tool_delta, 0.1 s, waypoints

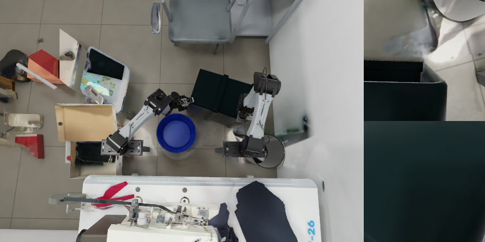R 53 1336 353, 78 56 26, 25 11 -96, 53. L 418 1270 224, 33 94 -10, -27 -1 -96, 0. Camera 1705, 0 99 16, 100 0 0

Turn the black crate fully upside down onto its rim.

R503498500500500499498 L496500499500500500501
